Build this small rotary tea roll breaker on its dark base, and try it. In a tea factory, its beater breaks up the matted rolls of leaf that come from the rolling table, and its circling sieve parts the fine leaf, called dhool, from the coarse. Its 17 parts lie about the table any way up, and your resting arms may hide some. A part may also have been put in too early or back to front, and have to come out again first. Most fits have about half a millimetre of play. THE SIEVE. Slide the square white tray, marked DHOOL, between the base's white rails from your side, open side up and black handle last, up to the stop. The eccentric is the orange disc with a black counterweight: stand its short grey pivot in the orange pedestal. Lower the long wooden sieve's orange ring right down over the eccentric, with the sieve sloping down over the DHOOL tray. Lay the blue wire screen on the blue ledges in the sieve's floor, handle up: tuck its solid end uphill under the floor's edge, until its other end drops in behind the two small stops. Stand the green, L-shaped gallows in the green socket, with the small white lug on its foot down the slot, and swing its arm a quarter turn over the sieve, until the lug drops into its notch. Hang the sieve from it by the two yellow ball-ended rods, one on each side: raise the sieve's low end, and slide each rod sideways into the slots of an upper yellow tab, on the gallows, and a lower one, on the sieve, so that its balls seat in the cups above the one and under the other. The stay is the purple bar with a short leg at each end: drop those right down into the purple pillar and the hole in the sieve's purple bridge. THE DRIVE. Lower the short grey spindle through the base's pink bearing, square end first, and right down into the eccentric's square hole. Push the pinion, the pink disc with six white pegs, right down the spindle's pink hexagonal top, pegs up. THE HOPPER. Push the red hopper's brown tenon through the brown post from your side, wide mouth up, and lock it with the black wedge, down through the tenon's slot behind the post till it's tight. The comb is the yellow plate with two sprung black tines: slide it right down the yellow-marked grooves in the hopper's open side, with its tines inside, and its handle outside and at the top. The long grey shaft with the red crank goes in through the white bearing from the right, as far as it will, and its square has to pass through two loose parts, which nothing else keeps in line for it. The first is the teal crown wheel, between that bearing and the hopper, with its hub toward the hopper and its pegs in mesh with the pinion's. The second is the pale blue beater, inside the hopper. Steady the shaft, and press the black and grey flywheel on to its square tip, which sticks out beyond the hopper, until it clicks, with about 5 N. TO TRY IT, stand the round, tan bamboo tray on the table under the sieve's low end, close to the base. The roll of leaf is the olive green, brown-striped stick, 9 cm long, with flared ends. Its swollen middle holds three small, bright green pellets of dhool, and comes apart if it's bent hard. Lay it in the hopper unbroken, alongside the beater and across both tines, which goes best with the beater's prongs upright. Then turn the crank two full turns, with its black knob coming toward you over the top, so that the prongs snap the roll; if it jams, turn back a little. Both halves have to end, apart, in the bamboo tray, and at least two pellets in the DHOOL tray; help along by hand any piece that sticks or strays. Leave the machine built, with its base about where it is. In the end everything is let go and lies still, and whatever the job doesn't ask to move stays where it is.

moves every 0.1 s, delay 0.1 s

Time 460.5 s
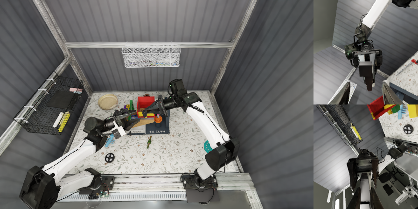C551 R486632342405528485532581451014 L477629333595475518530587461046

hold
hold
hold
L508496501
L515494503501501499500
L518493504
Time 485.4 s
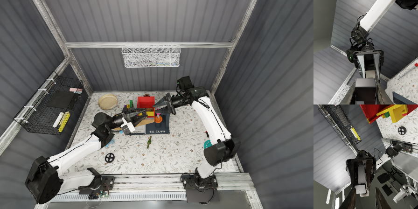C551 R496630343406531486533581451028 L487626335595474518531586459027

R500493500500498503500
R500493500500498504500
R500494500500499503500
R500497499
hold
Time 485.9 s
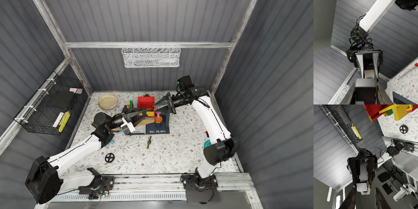C551 R496629343405528485532581451028 L487626335595474518531586459027

hold
hold
hold
hold
hold
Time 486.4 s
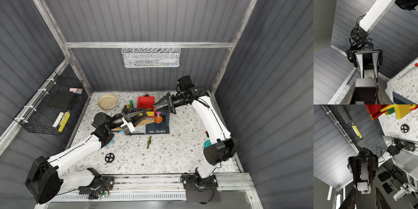C551 R496628343405528485532582452028 L487626335595474518531586459027

hold
hold
hold
L500497514494502501490
L500495528489503502490
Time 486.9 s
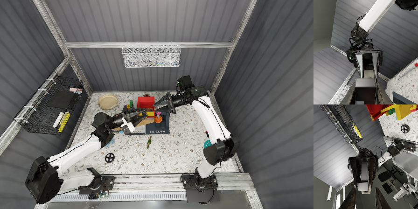C551 R496628343405528485532582452028 L487626335595474517531586459027

R498500501505501498500 L500493541484505502490
R497499503510502496500 L500493546482506502490
R496499504514503494500 L501496541482507502490
R495498504517503493500 L501497539482508502490
R494496503520503492500 L501498539482508502490
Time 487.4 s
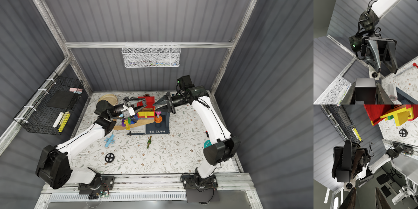C551 R496630345406532489534583456028 L486623353596479519528577442027

R494495504522503492500 L500499542482507502490
R496494504519503494500 L501501529486506502490
R497492505519503494500 L501503529486506502490
R496492506520503494500 L501503532485506502490
R495493506522503493500 L500502542484506502490
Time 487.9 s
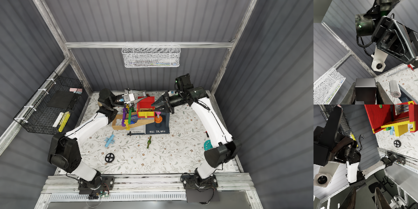C551 R494630346408540496539586466028 L486623366597483517524567430027

R494492507524503493500 L498507548481506502490
R495491508526504492500 L499511547479507503490
R496491508525504493500 L500511540480507503490
R495491510526504492500 L500513538479507503490
R495492511528505491500 L499515538478507503490
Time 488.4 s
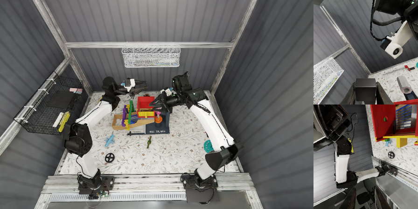C551 R492630347413548508546587485028 L486624385598489514518550416027

R496494510523504492500 L499514529482506502490
R496494511524505492500 L499518528479506503490
R497494513526506491500 L499520526477507503490
R494495514529506490500 L499520524475508503490
R494493514531506489500 L498525520473508503490
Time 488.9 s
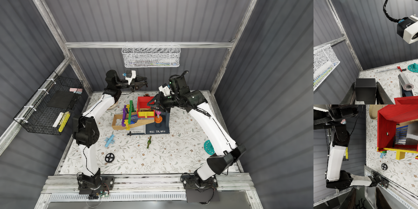C551 R489630348418553523555583504028 L486628397599493510512531406027

R495492516532507489500 L498529511472508503490
R496491518532507489500 L500528504474508503490
R497490518531507490500 L500528500482506502490
R498489518528507491500 L500526500490504502490
R499488516525507493500 L500527502494503501490
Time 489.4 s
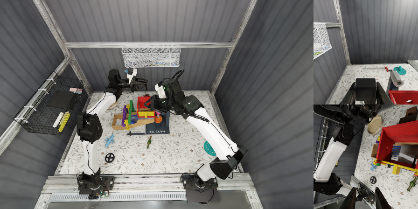C551 R486631350425554539565573523028 L485635399600498505506506400027

R500487513520506495500 L500523502497502501490
R499487513522506494500 L499516502
R498486513526506493500 L499512503
R496487513529506492500 L500510503
R496485514530507491500 L500509503
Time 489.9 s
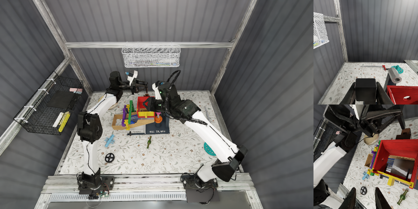C551 R484632353432551553572558537028 L485639399600499505505502400027

R499482514525507494500 L500509503
R499480515526507494500 L499509503
R500480514527508494500 L499506502
R500481511523507495500
R501481509517506498500
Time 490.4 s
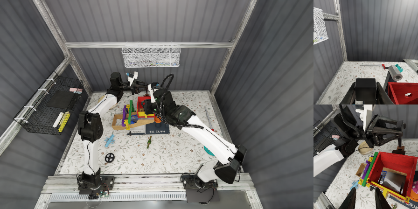C551 R482632355439543566579540547028 L485642400600499504504501400027

R503480508512505500500 L500498499
R504483506509504501500 L501498500
R503486504507503501500
R503487503506503501500
R502489502505502501500
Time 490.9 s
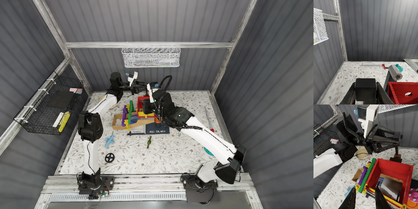C551 R482629358441538571580536547028 L485642399600499503504502400027

R501492500503502501500
R500496500
hold
hold
hold
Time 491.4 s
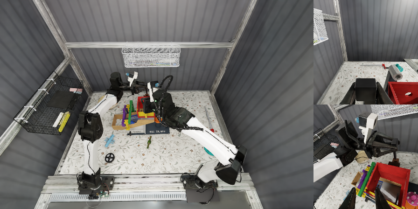C551 R483627358442535574581535547028 L485642399600499503504502400027

hold
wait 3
L500502500
L500503500499501501490
L500504500498501501490
L500505500498501502490
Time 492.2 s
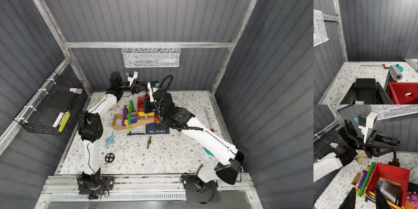C551 R483627358442535574581535547028 L485642400600499503504502400027

L500506499498502502490
L500506498498502502490
L500505498498502502490
L500505498
L500506498
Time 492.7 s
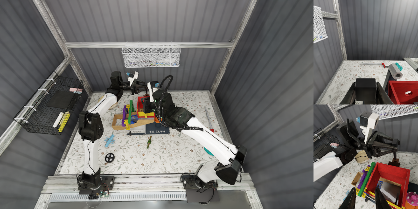C551 R483627358442535574581535547028 L485643400600501503503501400027

L500509498
L500512498
L500515498
L500518498
L500518498
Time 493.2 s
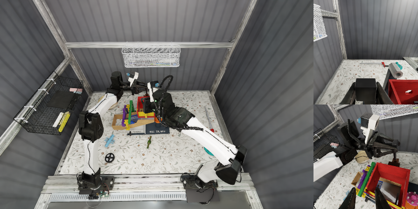C551 R483627358442535574581535547028 L485645400600502503503500400027

L500515498
L500515498
L500515498
L500514498
L500512498
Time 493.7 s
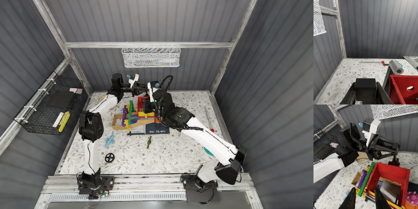C551 R483627358442535574581535547028 L485648400600502503503500400027

L500509498
L500507498
L500507498
L500507498
L500507498
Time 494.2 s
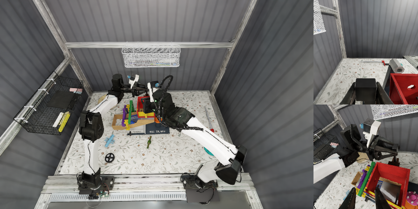C551 R483627358442535574581535547028 L485649400600502502502501400027

L500505498
L500503499
hold
hold
hold
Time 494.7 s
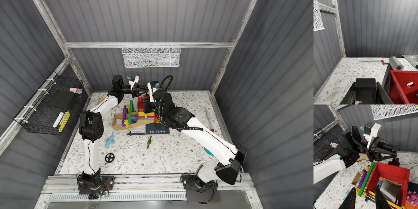C551 R483627358442535574581535547028 L485650399600502502502500400027

L500503500
L500506500
L500506500
L499507500
L499507500
L500506499
L500507499
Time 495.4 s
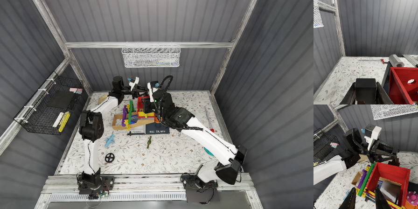C551 R483627358442535574581535547028 L485653399600502502502500400027

L500507500
L500507500
L500505500500500500514
L500503500500500500512
L500501500500500500510
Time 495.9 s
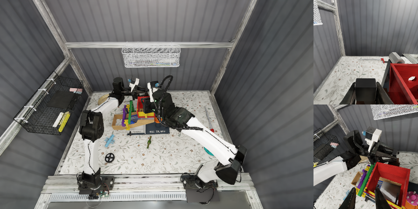C551 R483627358442535574581535547028 L485655399600502501501500400038

hold
hold
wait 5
R512505499500499497500 L500492501
R523510497500498495500 L500482501
R535517495499497493500 L500477501500499501500
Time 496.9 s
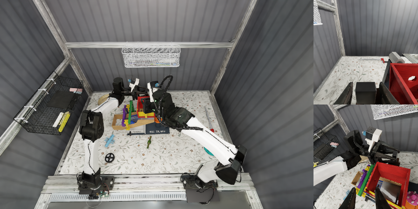C551 R484628358442536573581535547028 L485655399600502501501500400038

R544521492500497491500 L500472501
R543519489500496491500 L499473500
R541521488500495490500 L499476499500498501500
R540523489500494490500 L499478499500497501500
R539526489499494489500 L499478499501496501500
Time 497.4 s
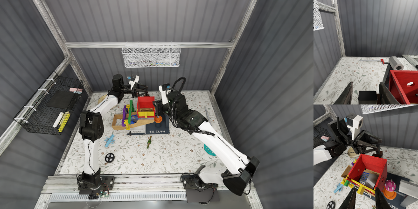C551 R501634357445541573584529547028 L485651400600503502502499400038

R539527489499493489500 L499475499502495501500
R538526488499493489500 L498470498504495501500
R537527487499492489500 L498466497505495500500
R536527486499492489500 L497463496506495500462
R536527486499491489500 L497461495507495500462
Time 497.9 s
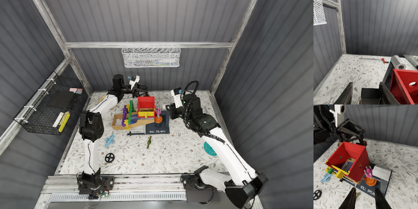C551 R519641356449548571586520548028 L485652400600505503503495400025

R535527486498491489500 L497459498508492501475
R535527486498491490500 L497456498508492501476
R534528485498491490500 L497454498508492500476
R533529484498491490500 L496452498508492500490
R532528483498490490500 L496450498508491500490
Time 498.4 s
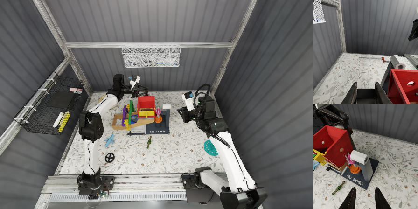C551 R536649354454555570587511548028 L485652400600508505505495400025

R531528483498489490500 L496448498508491500490
R530528484498489491500 L495446498509491500490
R530528483497489491500 L495443498509490500490
R530529484497489491500 L495441498509489500490
R525528485497489493500 L495439498509489500490
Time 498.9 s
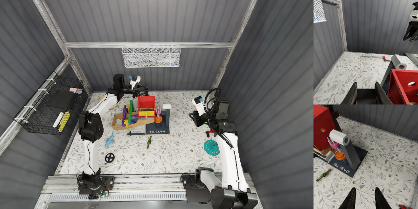C551 R554655352459561568586502551028 L486652400599510507507496400025

R511522487497490496500 L494433498510487501490
R498516488497491498500 L494427498511484502490
R491511490498492500500 L494427498511485501490
R492510491498494501500 L494428498511486500490
R492509492498495502500 L494427498511487498490
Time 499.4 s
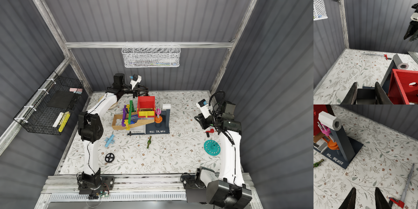C551 R558659351459564565584497555028 L486652400598515510511495401025

R493509492497496502500 L494428498512488498490
R494508493497497502500 L494427498512488497490
R496504495 L494427498512488497490
R498502497 L494428498512489497490
L494429497513490496490
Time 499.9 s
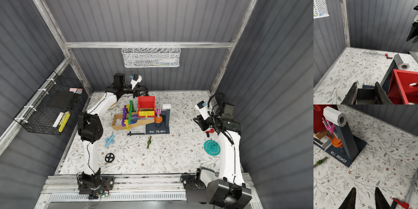C551 R557661349456565562582500558028 L485652400598517512513494401025

L494430497514491496490
L494422497516489498490
L493422497516489497490
L493423497517490497490
L493423497519492495490
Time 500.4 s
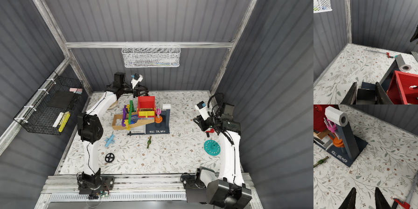C551 R556661349455565562581500558028 L486652400596522516518490402026

L493423496520493494490
L493422496521494494490
L493422496521494494490
L493422496521494493490
L493422496521494493490
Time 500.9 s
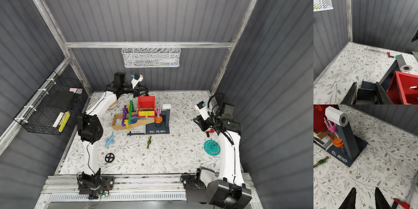C551 R556661349455565562581500558028 L486652400596523516519489402026

L493423496521494493490
L493423496521494493490
L493422496521494493490
L493422496521494493490
L493422496521494493490
L500500500500500500490
hold
L500497500
L500497500
L500497500
L500497500
L500497500
L500497500
L500497500
L500498500
L500499500
L500500500
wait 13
L500500500500500500520
L500500500500500500520
L500500500500500500518
L501510495497504501500
L502523495494505502500
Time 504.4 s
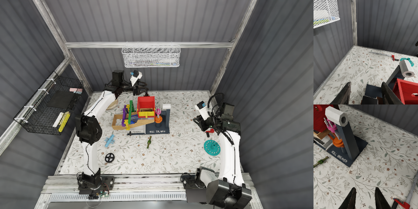C551 R556661349455565562581500558028 L485645402595521523524496403045

L502529496492505502500
L502528496492505502500
L502527498493504502500
L501524500494502502500
L501516501496501501500
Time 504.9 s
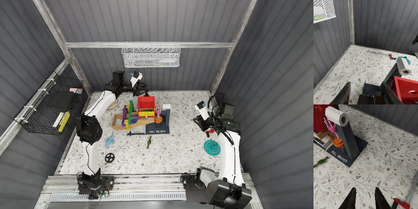C551 R556661349455565562581500558028 L485650400596523518520491402045

L500508500
L500509500
L500508501
L500508501
L500508501
L500508501
L500508501
L500508501
